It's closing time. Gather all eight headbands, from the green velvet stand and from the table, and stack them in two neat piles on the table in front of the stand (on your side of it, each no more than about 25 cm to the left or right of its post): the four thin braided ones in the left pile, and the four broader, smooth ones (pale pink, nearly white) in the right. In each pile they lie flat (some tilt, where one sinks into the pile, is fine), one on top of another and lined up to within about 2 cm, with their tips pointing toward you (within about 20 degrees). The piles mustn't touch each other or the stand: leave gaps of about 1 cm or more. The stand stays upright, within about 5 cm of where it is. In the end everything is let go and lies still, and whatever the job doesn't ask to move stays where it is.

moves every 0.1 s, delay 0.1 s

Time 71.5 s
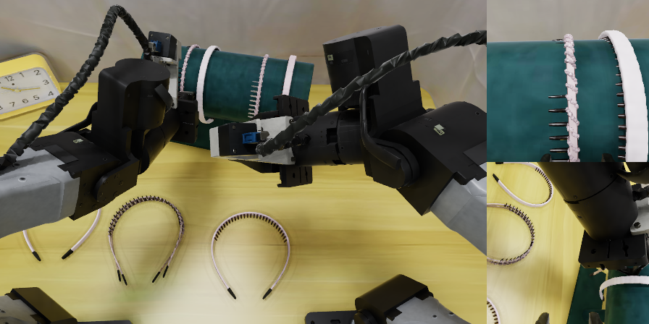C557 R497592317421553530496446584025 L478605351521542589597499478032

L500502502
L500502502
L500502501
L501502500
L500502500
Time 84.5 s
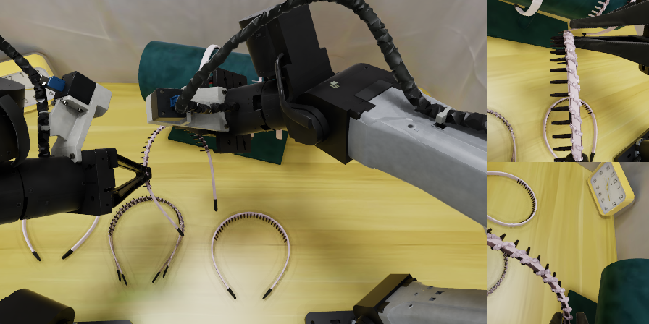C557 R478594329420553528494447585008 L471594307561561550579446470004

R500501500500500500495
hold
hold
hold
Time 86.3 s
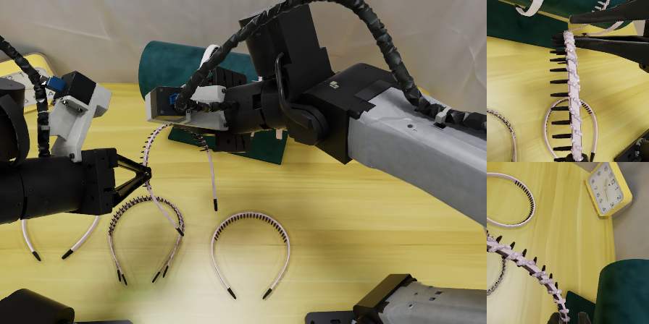C557 R478594329420552528495447584013 L471594307561562550579447470004

R500503500
R500502499
R500502499
hold
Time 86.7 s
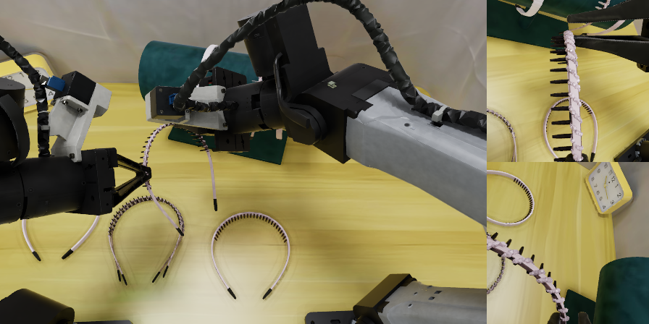C557 R478594330420553529495447585013 L471594307561562550579447470004

R500501498
R500501498
R500501498
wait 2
R500500499500499500495
R500500499500499500495
R500500499500499500495
R500500501500500500495
hold
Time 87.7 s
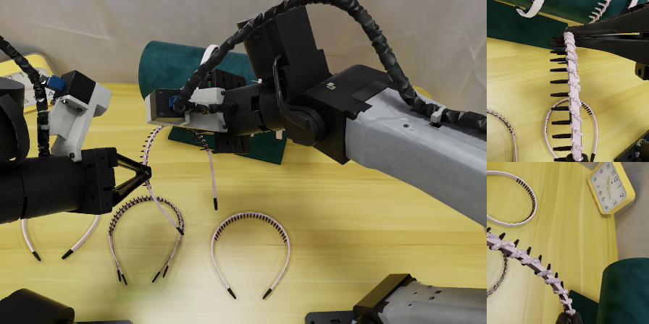C557 R478595329420553528495447585003 L471594307561561550579447470004

hold
hold
hold
R500499501501500500505 L500501499499501500529
L500501499499501500529
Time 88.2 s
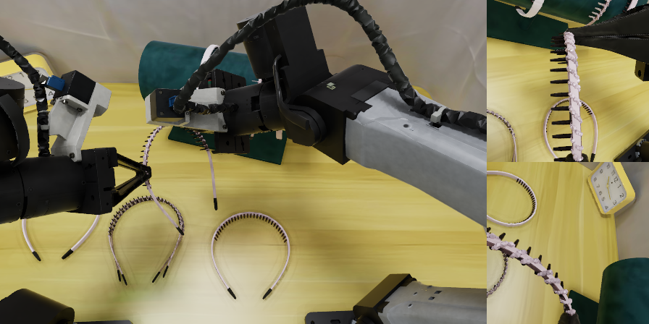C557 R478595329420553528495447585001 L471594307561561550579447469009

L489492493500500501518
L478483488501499502500
L473477485502499502500
R498505499496504496500 L471485491507499504500
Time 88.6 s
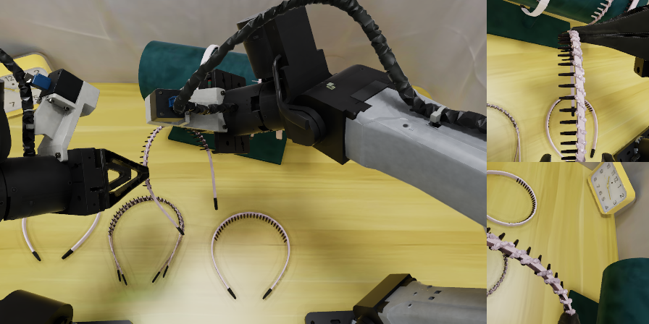C557 R478595329420553528495447585001 L467591306560561552580447471032

R496512498492509492500 L470500498510500507500
R494516497488513488500 L469513509513499510500
R495515498487515487500 L471517517516499511500
R499509501489514490500 L481516515513502510500
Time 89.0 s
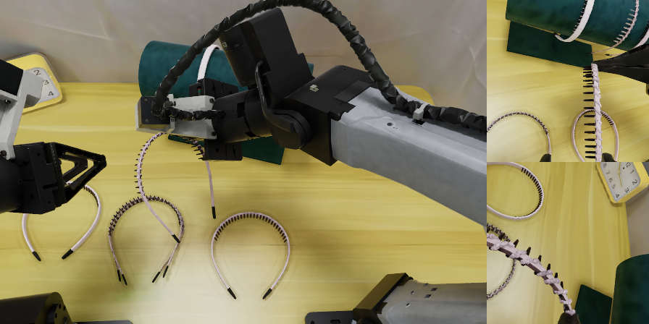C557 R476599328426561528495453588001 L456590308551559563585455473032

R501510501489515490500 L480511521517501510500
R501512499488515489500 L475507527520498511500
R500510498489513490500 L476507524518497510500
R500511498489514489500 L474506527519497511500
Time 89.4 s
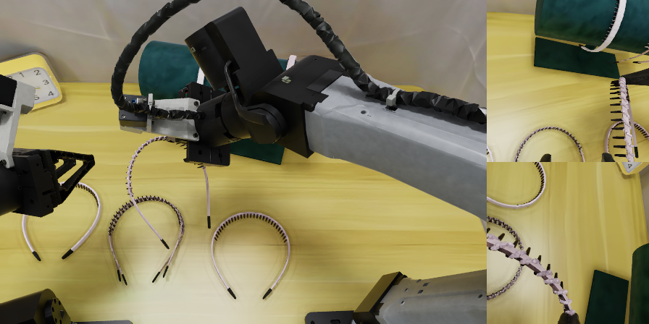C557 R474603328436571530501462592001 L449596313544555571589465471032

R501512497488515488500 L472504530521496512500
R501510497490513490500 L474504526518496510500
R501511496489514489500 L472503528519495511500
R503513496488515488500 L469501530522495512500
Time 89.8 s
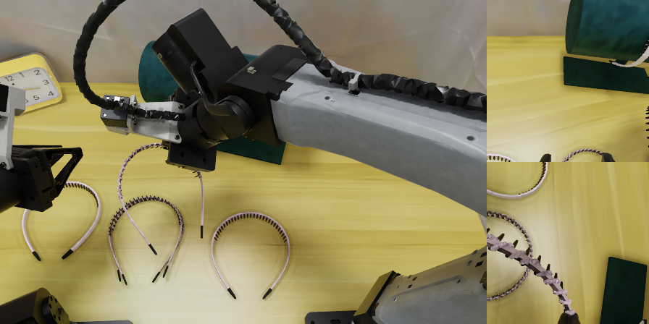C557 R473607328447580529508470595001 L441600320536548580593477472032

R501509496490513490500 L473502527519495511500
R501511496489513489500 L470503528519494511500
R503512494488514488500 L468499530521494512500
R502510495490512490500 L470499527520494511500
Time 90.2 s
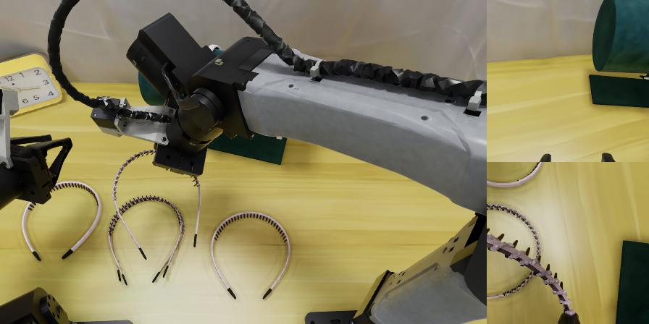C557 R472612327459587526516478596001 L434604328529538588596488474032

R502513493488514488500 L479494519515496509500
R503514492487515486500 L488485511512498507500
R500515492486517484500 L492484506509498505500
R501518491485517483500 L495489503506498503500
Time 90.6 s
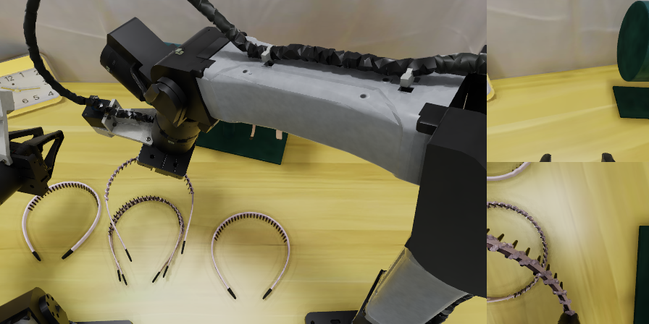C557 R469616327470593521525486596001 L429606333524530592597496476032

R507513490488514487500 L496493502504498502500
R509511490489513487500 L496496502503498501500
R509509490489512488500 L497498501
R504508491490511488500 L497501500
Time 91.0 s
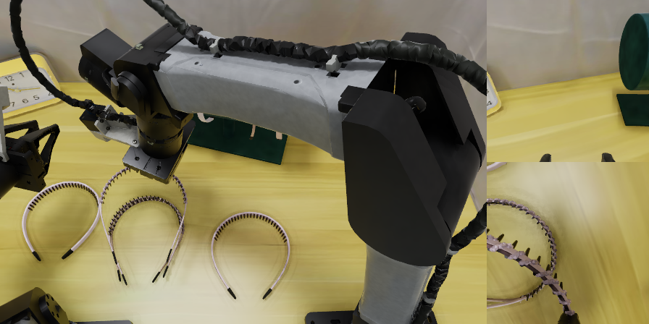C557 R468621326483598513536493593001 L428603334523527593597500476032

R506507491492509490500 L498503500
R508507489492508490500 L498503500
R508505490492508490500 L499502500
R505505492492508490500
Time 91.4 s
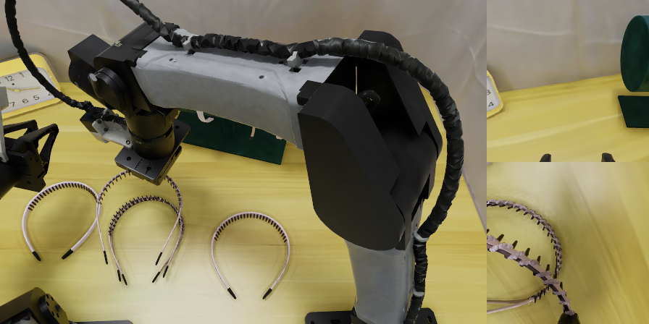C557 R468624326491599508543497590001 L428603334523526594597499477032

R504507491491508489500
R506506490492507490500
R508503489493505492500
R509500489495503494500
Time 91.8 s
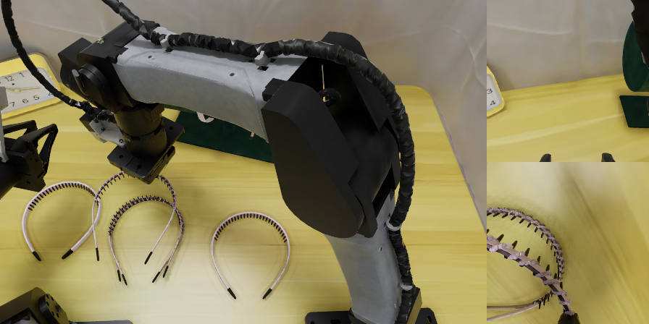C557 R466626326496600504548498588001 L427604334522526594597499477032

R508498490496502495500
R506498491496501496500
R506498492497501497500
R505499493497501497500
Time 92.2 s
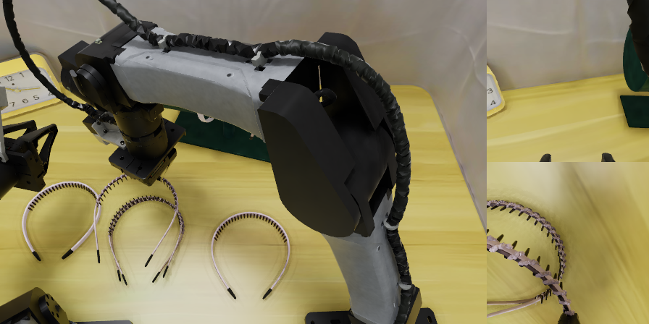C557 R467626325499600502550499587001 L427604334522526594597499478032

R504500495498501497500
R503500497
hold
hold
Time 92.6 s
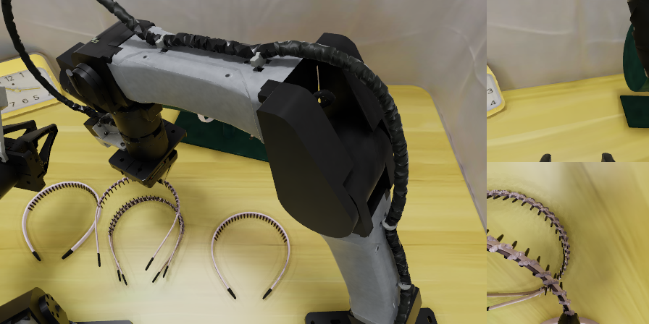C557 R468626324501600500551499586001 L427604334522526594597499478032

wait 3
R499513500
R499524500
R499525500
R499528499
